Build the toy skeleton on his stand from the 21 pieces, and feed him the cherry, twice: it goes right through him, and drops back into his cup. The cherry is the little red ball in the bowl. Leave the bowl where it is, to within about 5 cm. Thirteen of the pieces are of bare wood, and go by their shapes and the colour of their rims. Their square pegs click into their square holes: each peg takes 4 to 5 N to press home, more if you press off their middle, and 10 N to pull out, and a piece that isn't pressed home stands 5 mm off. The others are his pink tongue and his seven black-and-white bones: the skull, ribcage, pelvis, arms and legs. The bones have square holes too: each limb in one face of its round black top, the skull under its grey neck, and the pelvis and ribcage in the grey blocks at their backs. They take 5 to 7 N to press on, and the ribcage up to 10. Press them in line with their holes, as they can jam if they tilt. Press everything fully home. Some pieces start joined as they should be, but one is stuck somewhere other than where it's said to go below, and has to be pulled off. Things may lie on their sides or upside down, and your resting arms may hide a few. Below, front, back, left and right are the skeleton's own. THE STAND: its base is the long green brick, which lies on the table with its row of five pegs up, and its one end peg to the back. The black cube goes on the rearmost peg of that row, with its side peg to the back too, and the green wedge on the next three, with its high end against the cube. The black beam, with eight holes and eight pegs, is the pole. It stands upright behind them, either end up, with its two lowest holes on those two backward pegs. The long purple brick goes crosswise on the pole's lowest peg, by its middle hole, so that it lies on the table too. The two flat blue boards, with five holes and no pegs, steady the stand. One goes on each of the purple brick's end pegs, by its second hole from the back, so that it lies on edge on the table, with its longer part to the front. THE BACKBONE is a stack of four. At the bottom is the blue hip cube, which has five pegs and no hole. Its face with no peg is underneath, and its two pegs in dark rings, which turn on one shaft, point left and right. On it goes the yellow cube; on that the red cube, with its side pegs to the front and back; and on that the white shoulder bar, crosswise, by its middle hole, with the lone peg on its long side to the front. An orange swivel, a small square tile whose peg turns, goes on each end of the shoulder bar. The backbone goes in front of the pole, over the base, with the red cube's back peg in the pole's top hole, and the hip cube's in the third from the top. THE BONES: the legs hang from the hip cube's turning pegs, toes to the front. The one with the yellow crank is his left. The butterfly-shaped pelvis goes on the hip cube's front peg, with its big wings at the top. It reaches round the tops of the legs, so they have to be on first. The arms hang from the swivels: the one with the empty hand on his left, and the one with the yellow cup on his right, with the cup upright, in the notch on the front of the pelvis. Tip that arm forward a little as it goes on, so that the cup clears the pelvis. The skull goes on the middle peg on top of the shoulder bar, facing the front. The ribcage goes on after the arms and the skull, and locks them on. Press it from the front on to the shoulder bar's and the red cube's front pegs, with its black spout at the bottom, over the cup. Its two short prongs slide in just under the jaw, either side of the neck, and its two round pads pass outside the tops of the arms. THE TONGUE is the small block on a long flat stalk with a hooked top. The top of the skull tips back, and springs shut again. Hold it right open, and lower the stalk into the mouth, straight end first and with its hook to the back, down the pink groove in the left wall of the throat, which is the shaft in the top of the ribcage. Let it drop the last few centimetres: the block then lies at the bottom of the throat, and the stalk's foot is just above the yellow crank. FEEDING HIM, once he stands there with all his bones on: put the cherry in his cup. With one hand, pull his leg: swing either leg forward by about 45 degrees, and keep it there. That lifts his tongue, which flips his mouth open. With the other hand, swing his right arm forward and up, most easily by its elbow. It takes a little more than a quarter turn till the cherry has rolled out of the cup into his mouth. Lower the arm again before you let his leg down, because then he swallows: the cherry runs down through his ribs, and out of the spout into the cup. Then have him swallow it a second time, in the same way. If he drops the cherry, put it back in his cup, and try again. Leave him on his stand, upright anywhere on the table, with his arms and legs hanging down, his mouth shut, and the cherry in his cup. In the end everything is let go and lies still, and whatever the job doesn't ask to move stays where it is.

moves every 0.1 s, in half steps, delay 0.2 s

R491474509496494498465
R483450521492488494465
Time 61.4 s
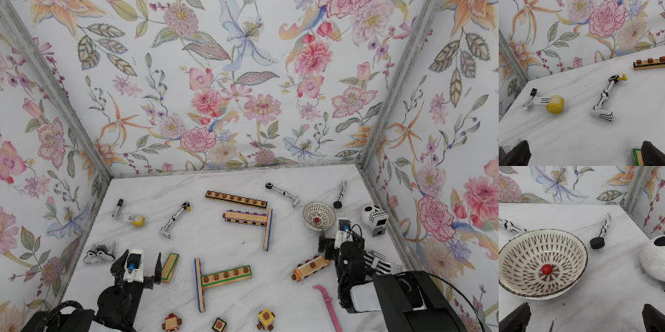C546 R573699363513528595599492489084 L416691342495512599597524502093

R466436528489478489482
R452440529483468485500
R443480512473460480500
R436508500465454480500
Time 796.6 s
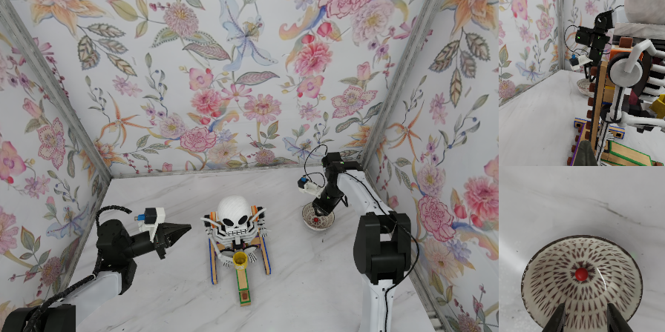C546 R562699382485598515567498574034 L458663347591504540541493409000

R497500492 L519490511510506501500
R496496494 L516488507510504501500
R496496496 L512484505510504501500
R496496496 L508480502510502501500
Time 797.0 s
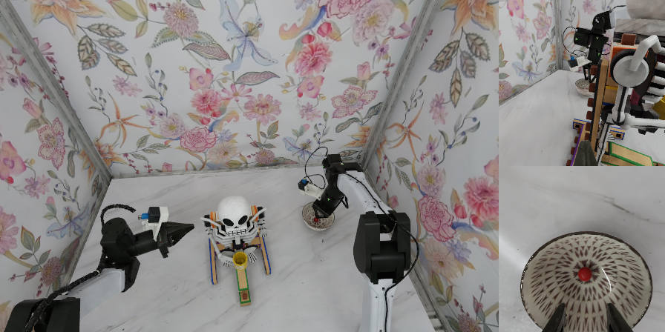C546 R562699381485598514567499574034 L460664348592504539539492408000

R496496496 L508480502510502501500
R496496496 L508482500510502501500
R496496496 L508482500510502501500
R496496496 L508482500510502501500
R496496496 L508482500510502501500
R498496496 L508482502508502500500
R498496496 L506484502508502500500
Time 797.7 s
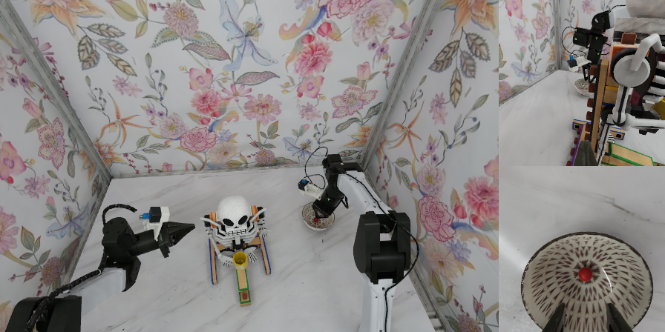C546 R562700381485598514567500574034 L460663348592504538538493408000

R498494498 L504484502508502500500
R498494498 L504488502506502500500
R500492500 L504488502506502500500
R500492500 L504488502506502500500
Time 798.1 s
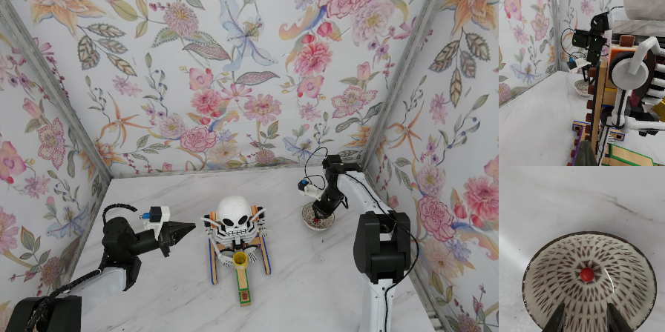C546 R562700381484598514567500574034 L460663348592503538538494408000

R500492500 L504488500506502500500
R500492498 L504490500506502500500
R500492498 L504490500
R500492498 L504492500
R500492498 L504492500
R500492500 L504494500
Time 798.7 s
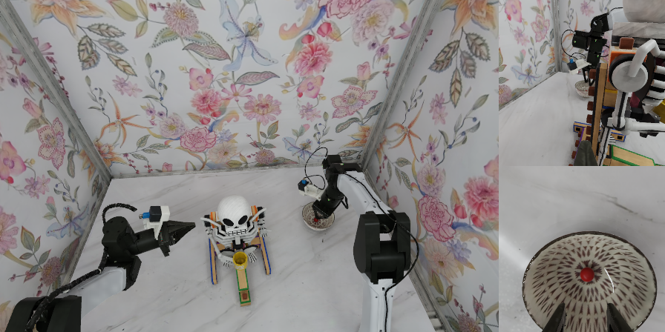C546 R562700381484598514567500574034 L461662349592503538538496408000

R500492500 L504494500
R500494500 L504494500
R500492500 L504494500
R500492500 L504494500
R500492500 L502496500
R500492500 L502498498
R500492500
R500492502
R500514502
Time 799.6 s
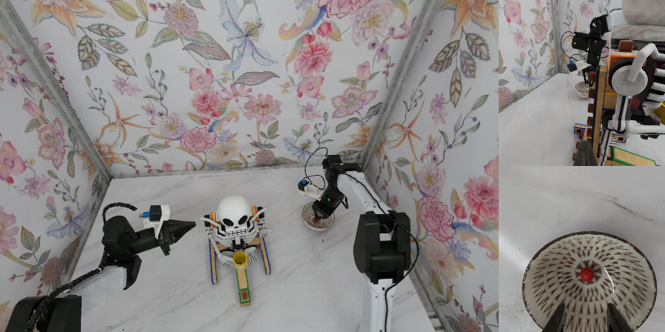C546 R562700381484598514567500574034 L461661349593502538538496407000

R502532502
R502532502
R499530510
R497526518506502500500
R497532516
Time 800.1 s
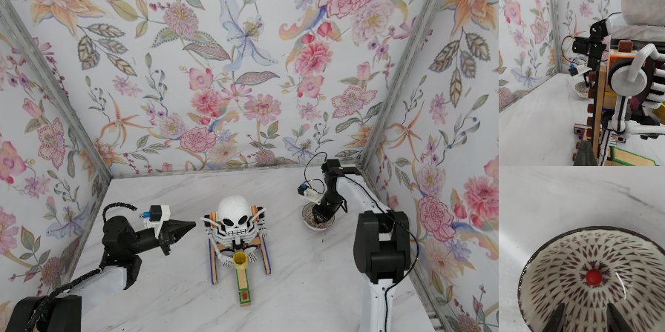C546 R562705380484598512567501574034 L461661349593502538538496407000

R497532514
R497534514
R497536512
R497538510
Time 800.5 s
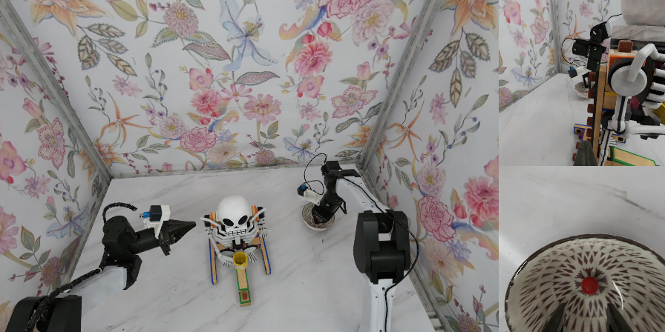C546 R562706381484598514567500574034 L461661349593502538538496407000

R498540508
R498540506
R496536506
R496530506
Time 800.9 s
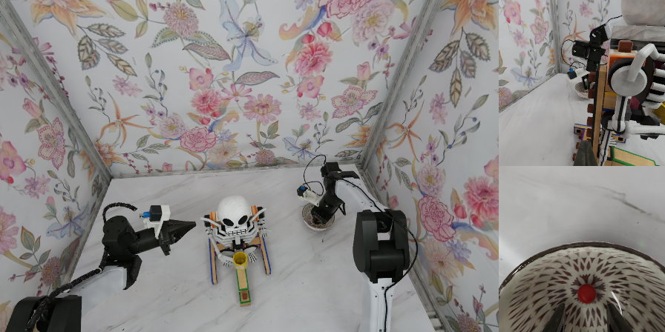C546 R562709381484598515567499574034 L461661349593502538538496407000

R496526506
R498524504
R496524504
R496524502
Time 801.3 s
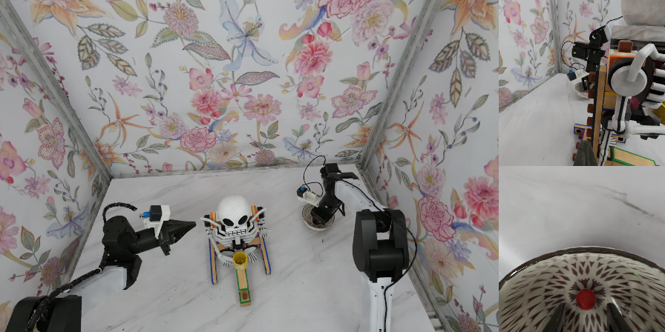C546 R562710382484598515567499574034 L461661349593502538538496407000

R496524502
R496524502
R496524502
R498524502
R498524502
R496520500
R496514500
R498514502
